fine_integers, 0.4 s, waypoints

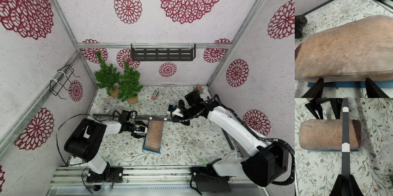R 267 -115 183, 12 53 -84, 97 -23 -1, 14. L 248 72 57, -2 -86 -51, -93 20 -31, 70. Camera -56 59 795, 63 0 -77, -1 -100 0
26725,-11453,18307,-21320,-16789,-6253,1388,24801,7198,5658,12922,-19364,10869,7018

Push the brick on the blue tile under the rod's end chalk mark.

26742,-11478,18293,-21339,-16798,-6251,0,23113,5417,5377,12702,-19340,10582,7000
